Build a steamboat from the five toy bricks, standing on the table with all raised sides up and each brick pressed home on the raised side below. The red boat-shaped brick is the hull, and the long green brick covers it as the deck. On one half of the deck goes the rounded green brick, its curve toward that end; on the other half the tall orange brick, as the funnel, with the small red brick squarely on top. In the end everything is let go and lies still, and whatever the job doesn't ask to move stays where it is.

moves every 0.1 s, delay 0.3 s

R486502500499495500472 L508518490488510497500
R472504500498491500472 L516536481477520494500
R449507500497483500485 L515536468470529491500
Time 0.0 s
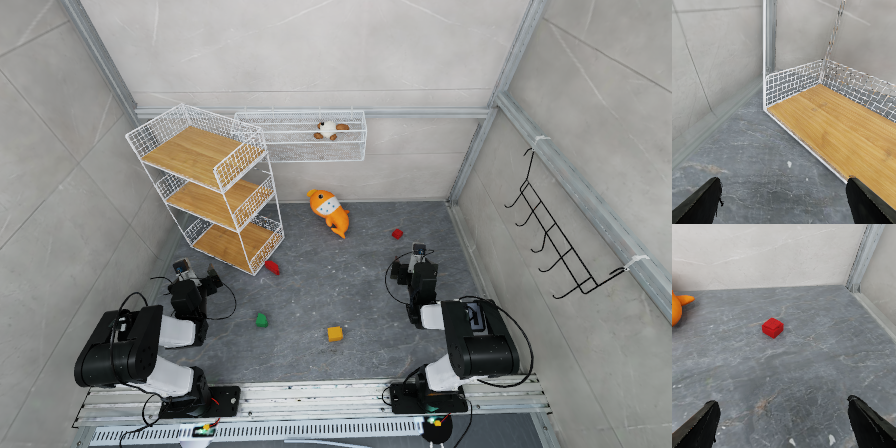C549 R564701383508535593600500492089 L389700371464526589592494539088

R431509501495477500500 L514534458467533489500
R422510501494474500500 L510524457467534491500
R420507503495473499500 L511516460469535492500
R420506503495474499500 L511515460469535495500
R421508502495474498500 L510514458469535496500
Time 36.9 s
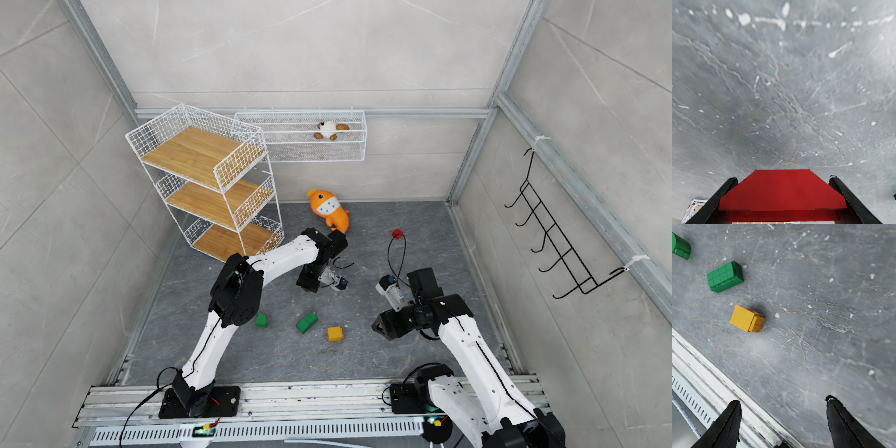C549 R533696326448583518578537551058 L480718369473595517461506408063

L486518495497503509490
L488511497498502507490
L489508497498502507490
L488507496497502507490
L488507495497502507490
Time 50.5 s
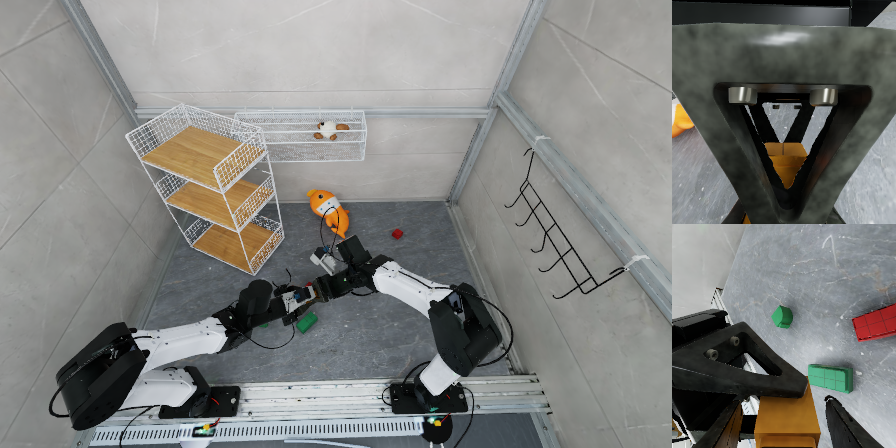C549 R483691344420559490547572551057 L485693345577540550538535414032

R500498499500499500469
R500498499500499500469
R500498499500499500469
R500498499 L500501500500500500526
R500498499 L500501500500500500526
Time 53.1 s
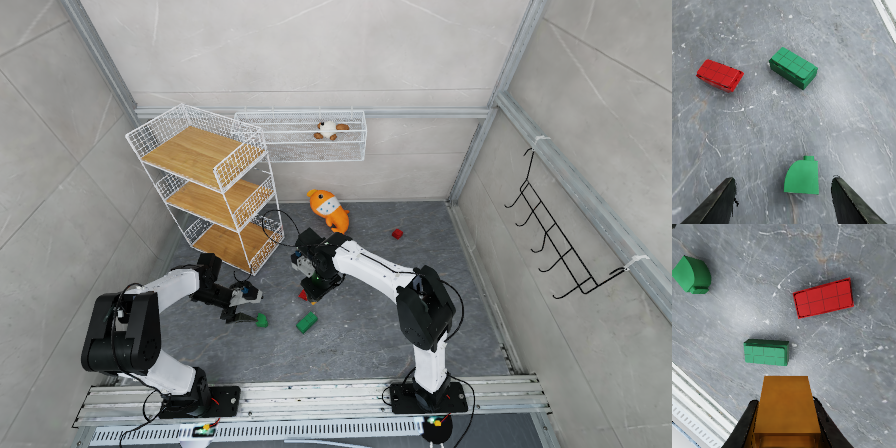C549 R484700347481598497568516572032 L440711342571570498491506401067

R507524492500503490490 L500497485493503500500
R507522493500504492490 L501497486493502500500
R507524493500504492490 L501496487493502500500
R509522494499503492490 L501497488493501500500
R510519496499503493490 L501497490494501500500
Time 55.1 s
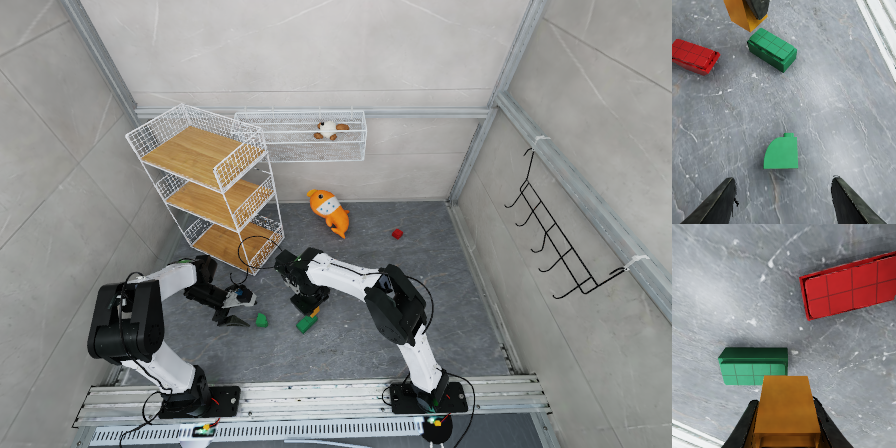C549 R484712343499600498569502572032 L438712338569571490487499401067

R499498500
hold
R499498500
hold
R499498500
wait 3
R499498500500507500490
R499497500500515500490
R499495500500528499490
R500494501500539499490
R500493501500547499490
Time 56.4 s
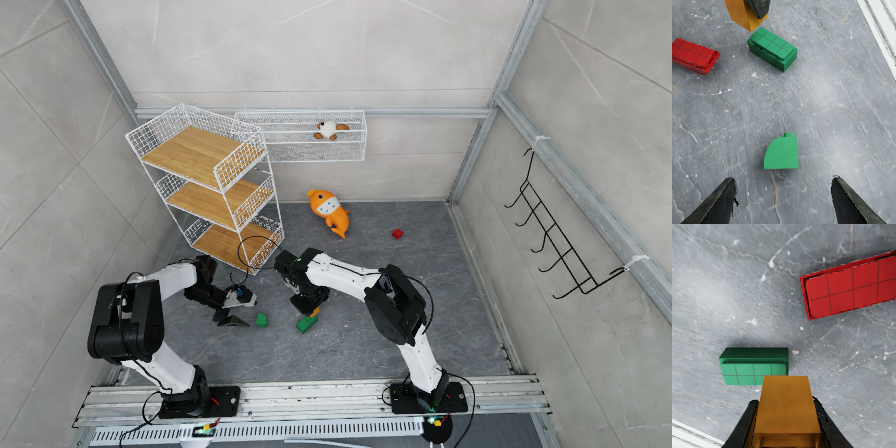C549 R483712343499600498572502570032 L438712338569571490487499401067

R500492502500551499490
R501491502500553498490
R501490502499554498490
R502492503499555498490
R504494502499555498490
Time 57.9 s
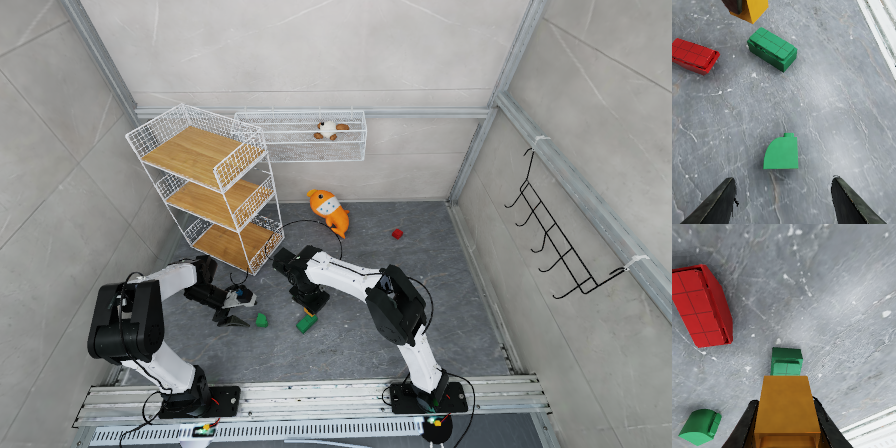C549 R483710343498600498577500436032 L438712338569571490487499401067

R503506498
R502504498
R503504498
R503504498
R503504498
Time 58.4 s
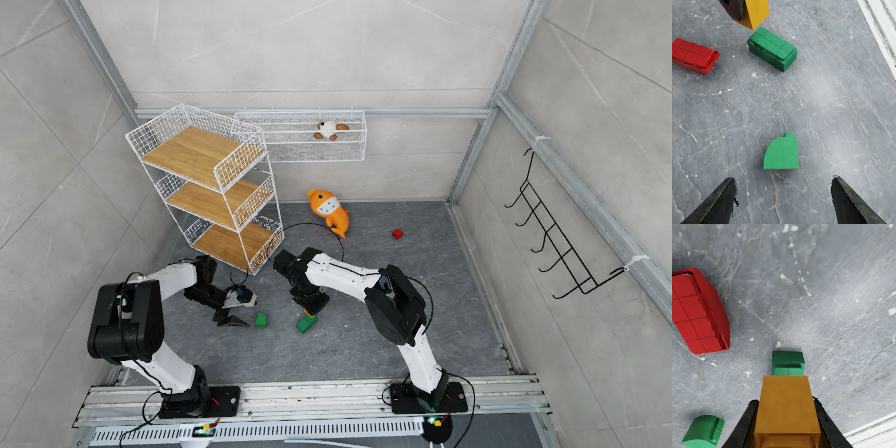C549 R483711343498600498576500434032 L438712338569571490487499401067

R503504498
R502503499
R502503499
hold
hold
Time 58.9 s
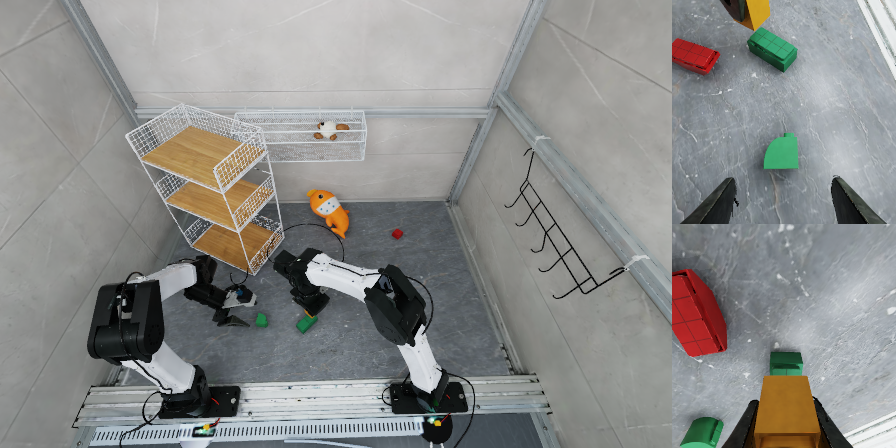C549 R483712342499600497575499434032 L438712338569571491487499401067

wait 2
R499504498
R498506497
R496508496
R495509495
R495507497
R496507498
R496507499
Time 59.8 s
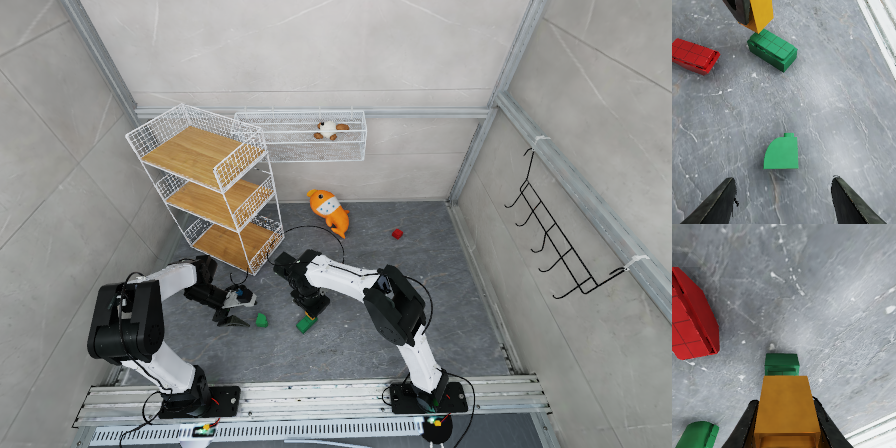C549 R483713341499600497575498433032 L438712338569571491487499401067

R496508499
R497508499500501500490
R497508500
R497507500
R497505500
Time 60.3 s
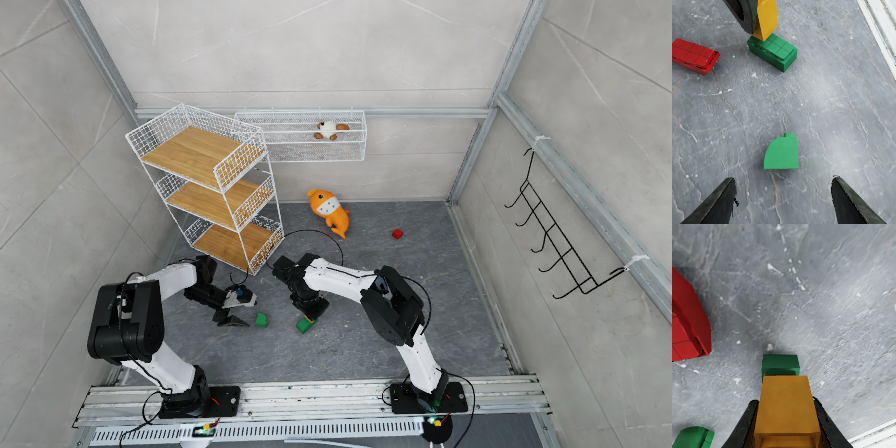C549 R482716340500600497574498433032 L438712338569571491487499401067

R497504500
R498503500
R498503500
R498503500
R498503500
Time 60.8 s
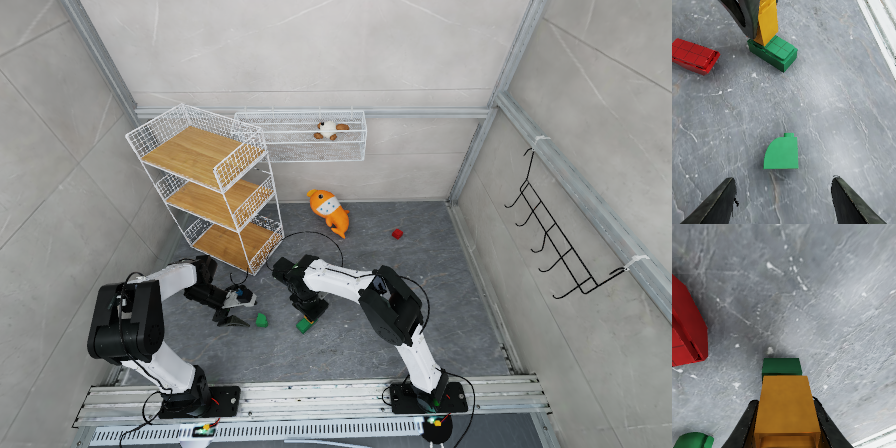C549 R482717340500600497574498433032 L438712338569571491487499401067

R498503500
R498503500
R493505499498500501490
R488507498497500501490
R486508498499497499490
R487509497502495497490
R490508496505495500490
R495507496506496504490
R499508497502498507490
R500509498498498510490
R498511499492503506490
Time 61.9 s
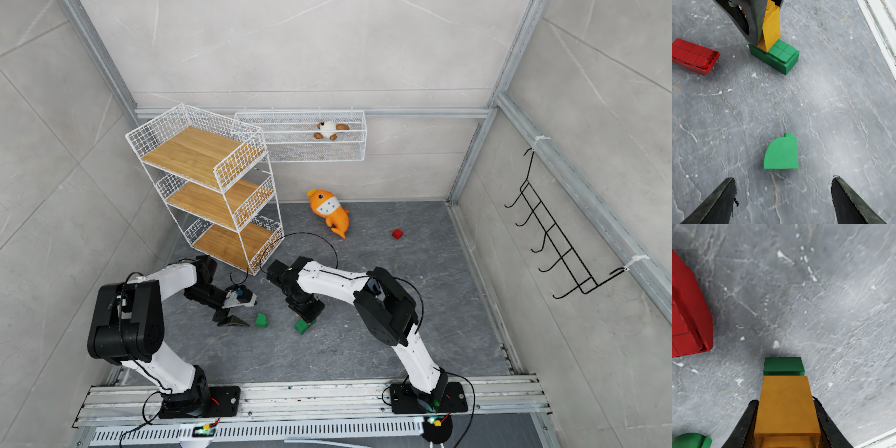C549 R480717340502600500576499435032 L438712338569571491487499401067

R498514499487508503490
R496517498487507497490
R496521497489505493490
R503526494494499490490
R508531491498493490490
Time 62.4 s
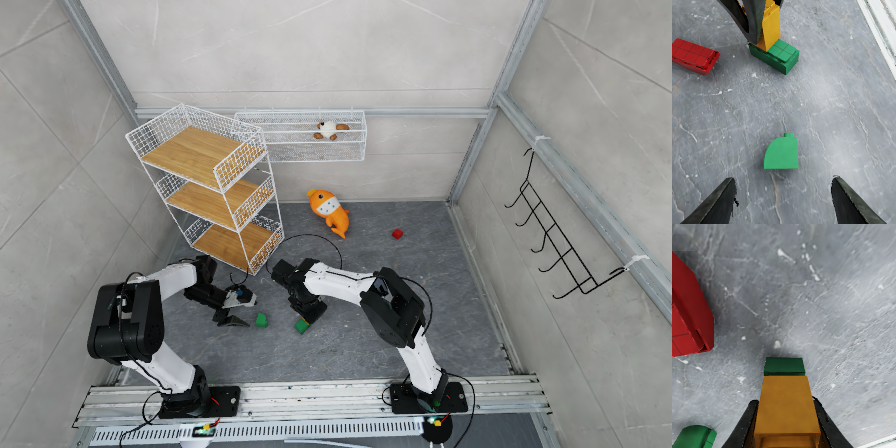C549 R480717340496600497573500432032 L438712338569571491487499401067

R519537486499496490490
R529542481498500489490
R537547479494500488490
R546553478489499485490
R547558480485499480490
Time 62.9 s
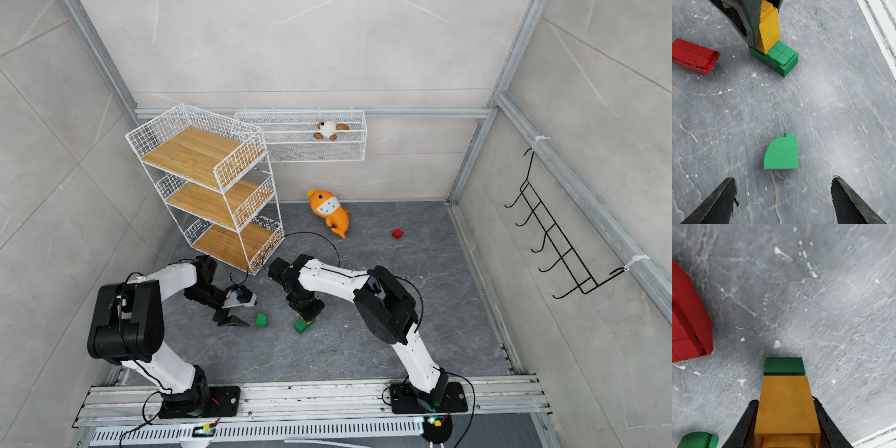C549 R480717340498600497573499432032 L438712338569571491487499401067

R548562482482499477490
R542562482482498475490
R538564483483498474490
R538563480486498475490
R539563477489498476490
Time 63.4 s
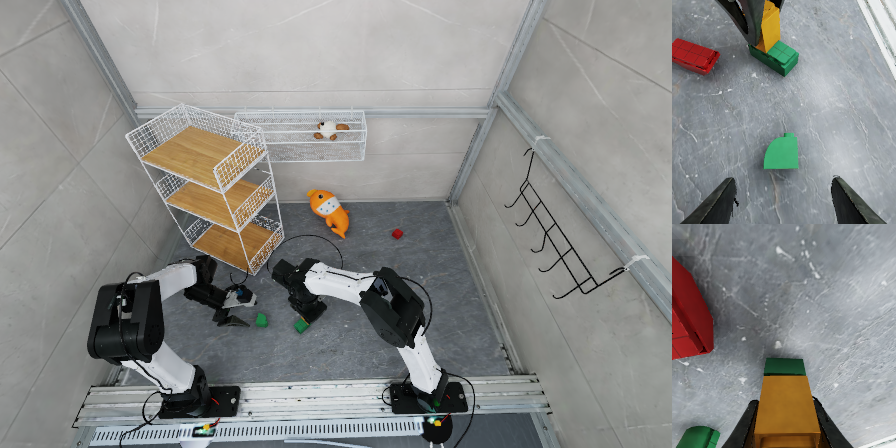C549 R480718340496600497573501432032 L438712338569571491487499401067

R545562474490499477490
R550561473490499478490
R549562475490499478490
R548562478488499478490
R535542485491499483490
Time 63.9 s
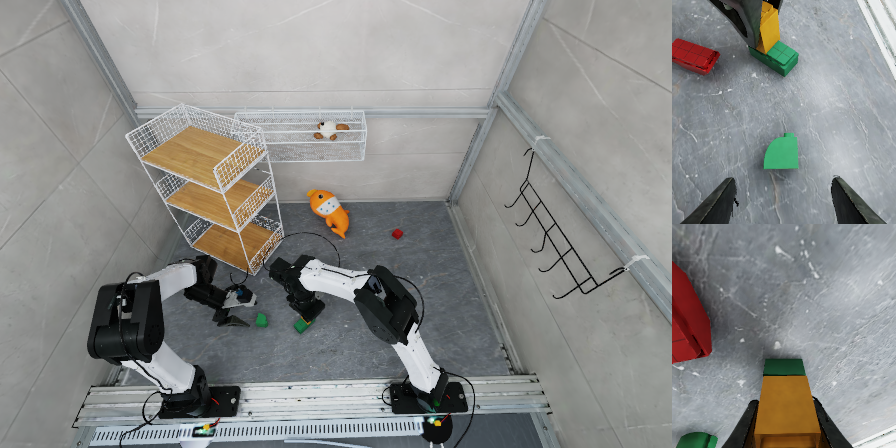C549 R480718340498600496573498432032 L438712338569571491487499401067

R523523491494499490490
R512508496497500496490
R503496502499500500490
R505498501
R505499500
R505499500
R505499500
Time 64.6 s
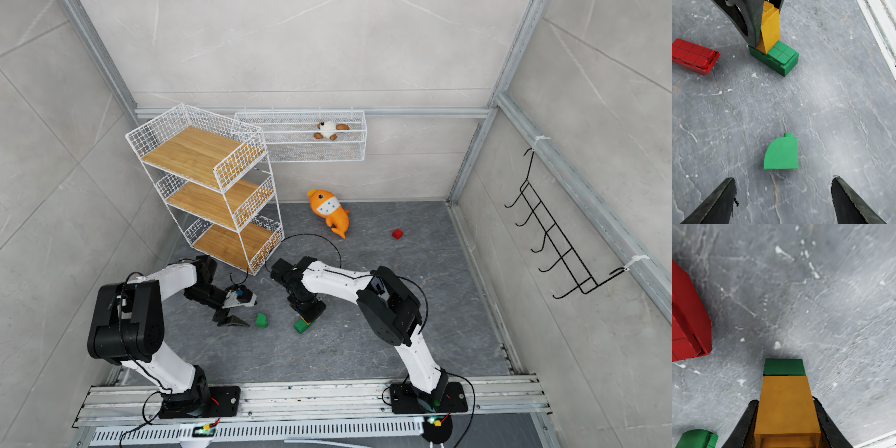C549 R480718340497600497573500432032 L438712338569571491487499401067

R505499500
R505499500
R505499500
R505499501
R505499501499500499528 L503504504501499500500
R505499500499500499528 L507507508502498500500
R505499500499500499524 L513514508503497500500
R505498501 L518519508503497499500
R507490499498499498500 L514525505502498499500
R509483496497499497500 L507527506
R504470501501496499500 L502526503499498499488
R496458509505494503500 L500524499497498500488
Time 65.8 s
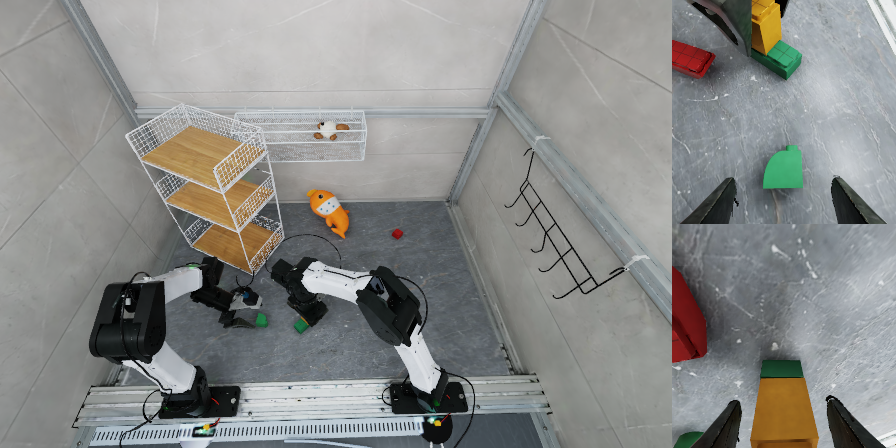C549 R481718339498600496573499432059 L443716338569572492487502401067

R491452516517484510520 L500515500498499500494
R490449519527475515520 L500509501
R496449516532470520510 L500506502
R496451515534469523500 L500506501
R496456513532469525500 L500506500
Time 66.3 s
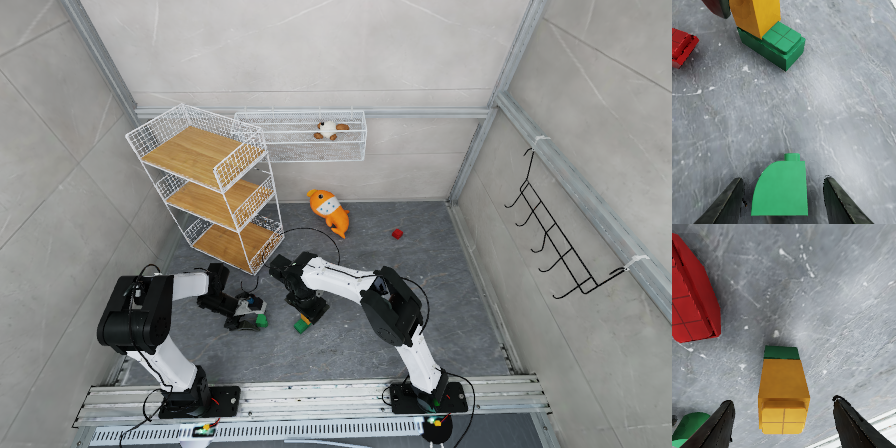C549 R481710340495600501580504440078 L443722338569572492488500401056

R494458513531470527500 L500506500
R495459513529471531500 L500505500
R496457512526471534500 L500503500
R497455510523472536500
R496453506522472538500
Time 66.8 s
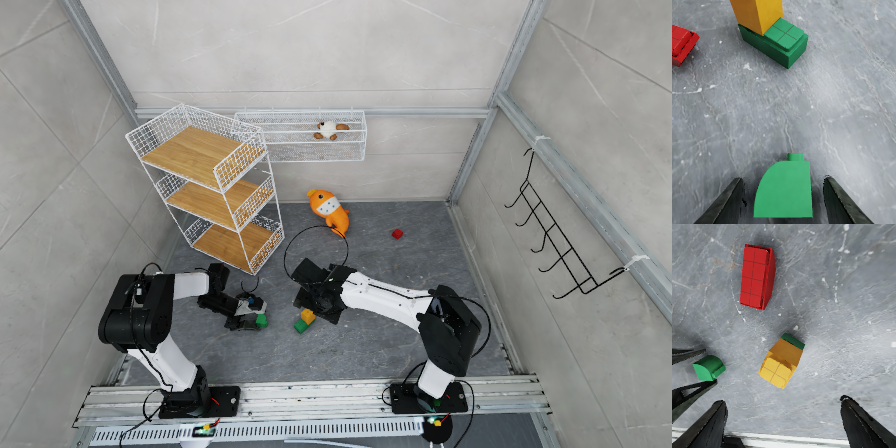C549 R487700339466591521589539478078 L443724338569572491488500401056

R497452502519472540500
R500452499516472540500
R504452501513475540500
R508452500511477539500
R510461503509484531500
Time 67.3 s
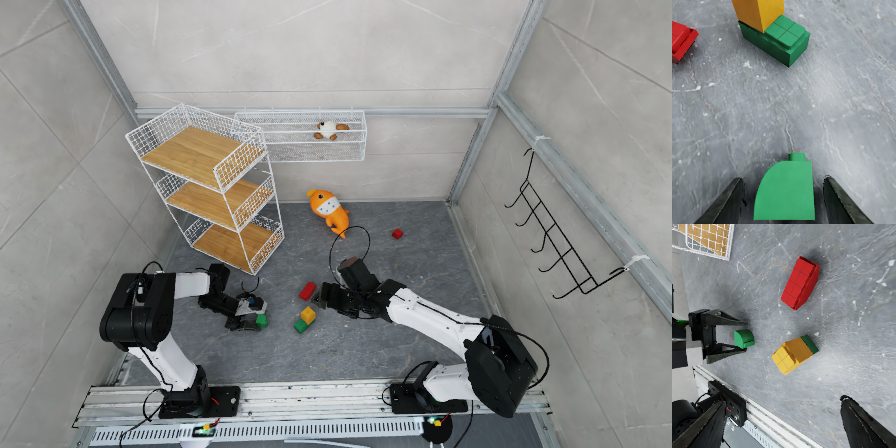C549 R494694340430569519570571504078 L443724338569572492488500401056

R511468506508490523500
R504472504509492516500
R499477502509494511500
R496482500508494507500
R496485500508496505500
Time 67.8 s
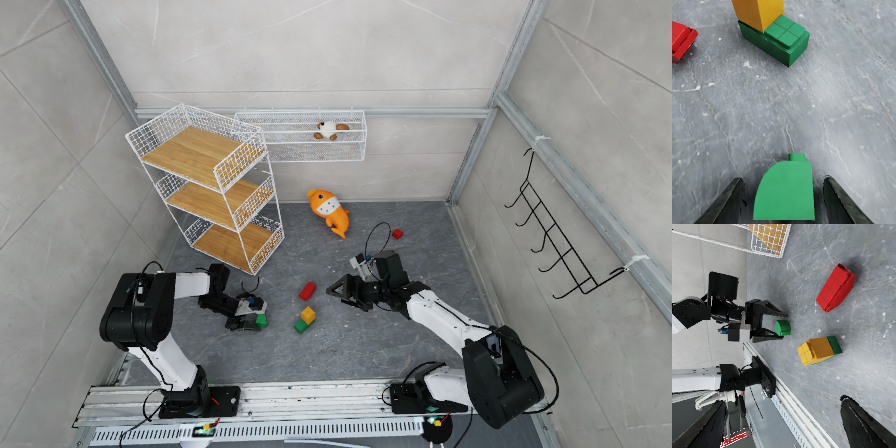C549 R501688344411544512545589509078 L443724338569572491488500401056

R497486501508497505500
R497486502508497504500
R498487502507497504500
R499490501505498503500
R499492502504500502500
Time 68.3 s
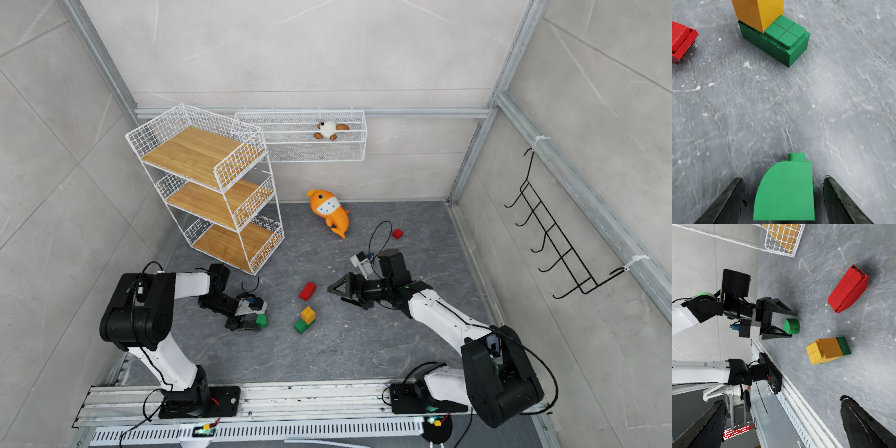C549 R500686343409540509541590513078 L443724338569572491488500401056

R500494502
R500496501
hold
hold
hold
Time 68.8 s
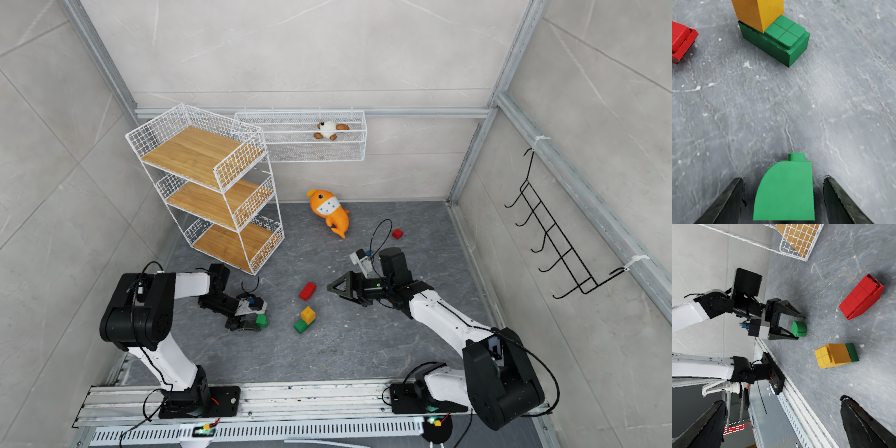C549 R500683344408537510538590519078 L443724338569572491488500401056

R500502500
hold
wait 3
R501502501
R501502501
R493504501 L500500499500500500460
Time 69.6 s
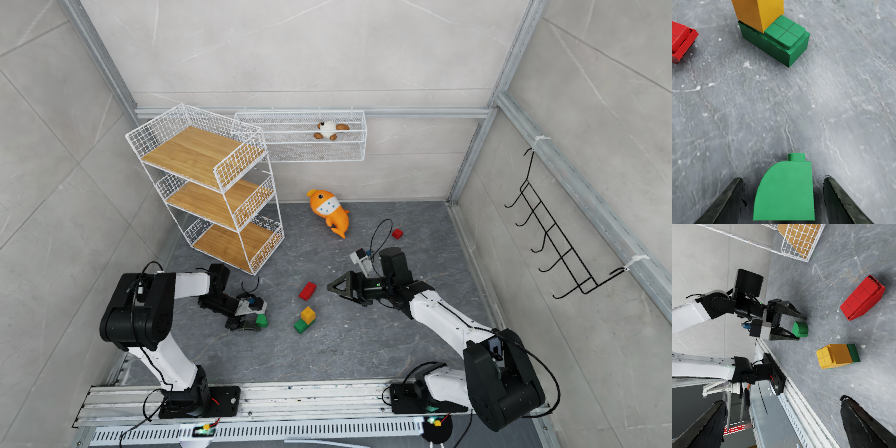C549 R500683344408537510538591518078 L443724338569571491488500401056

R486507502 L500499499500500500460
R483509503 L500499500500500500463
R483510503 L500499500500500500469
R489507504 L500498500500500500469
R494503504 L500498500500500500469
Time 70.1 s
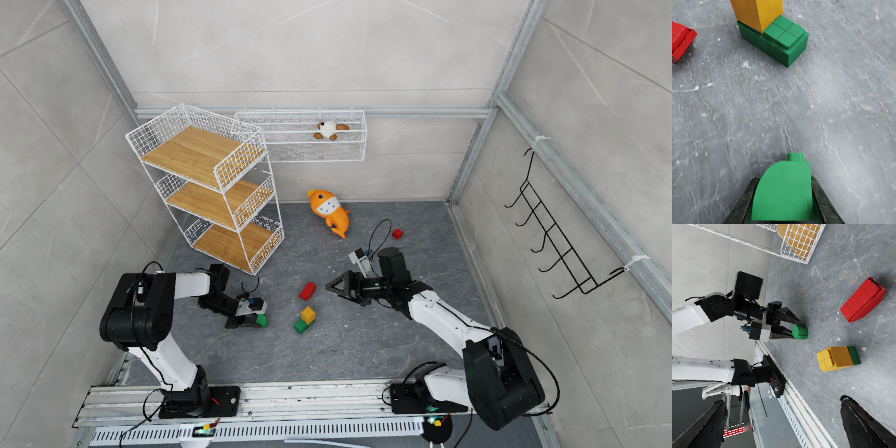C549 R497684344408537510539590518078 L443724338569571491488499401032

R497502503 L501485498498499499490
R498502501 L502473496496498498490
R498503500 L516454506500495493490
R498503500 L529441517506493488490
R498503500 L547441524510494483490
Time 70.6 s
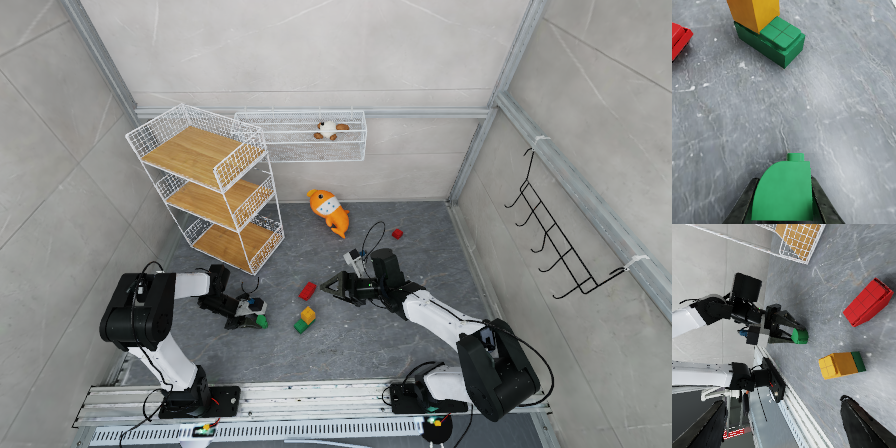C549 R495685345408537511539591517078 L443722336570571489489496401032

R498503499 L558446527511494480490
L564451528512494478490
L566451528514493477490
L565452522513493478490
L564452520513493479490
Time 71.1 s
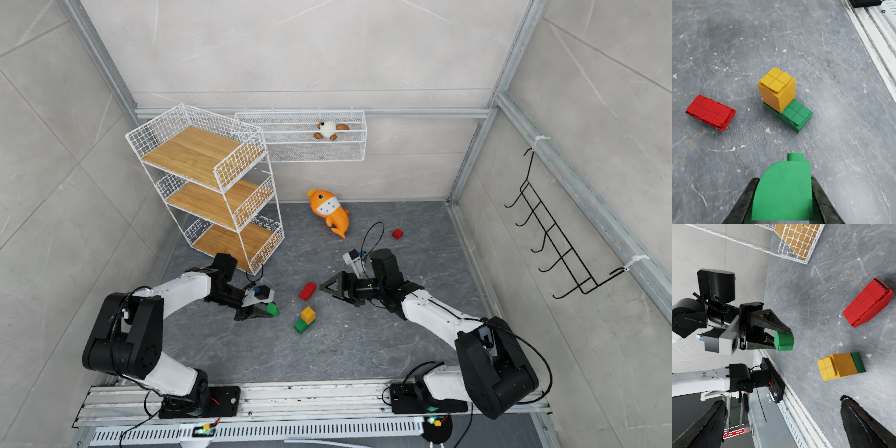C549 R495686345408538511539590517078 L460705341581559498493506400032

L553461515511496484490
L540471510510498489490
L523480512509497493490
L512487513508496496490
L505491514507496497490
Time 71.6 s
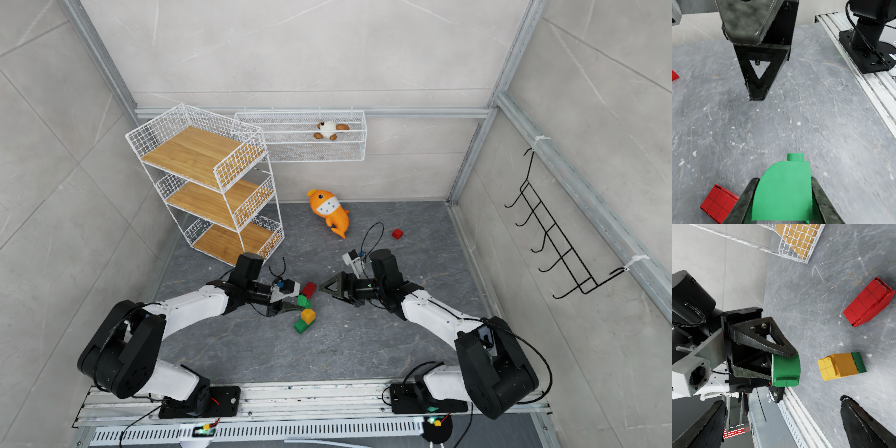C549 R495686345408538511539590517078 L482694341590543501494513401032

L504493513506496498490
L503494512506497499490
L503494511506497499490
L503494510506497499490
L503494508505498499490
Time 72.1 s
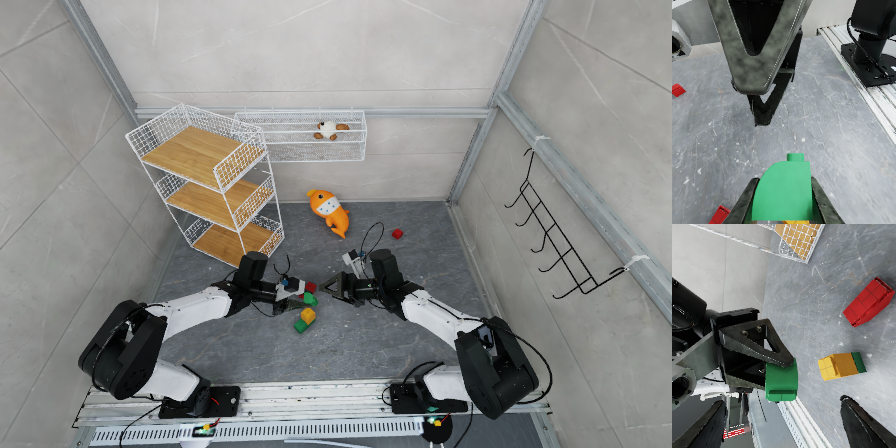C549 R495686345408538511539590517078 L484693342591540502496515401032

L502496505504499499490
L501497502
L501498501
hold
hold
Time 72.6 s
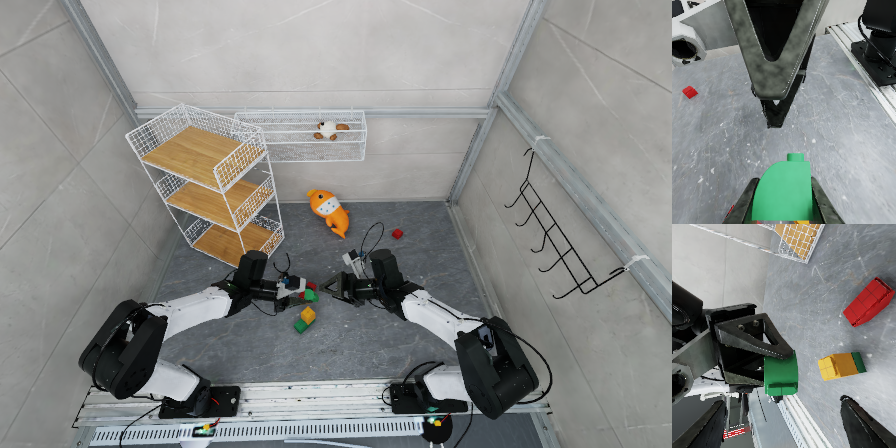C549 R495686345408538511539590517078 L485691345592540507499520402032

hold
R496497503501501502500
R492494506503502504500
R487496506504502506500
R484498505504503507500
R482501504503502506500
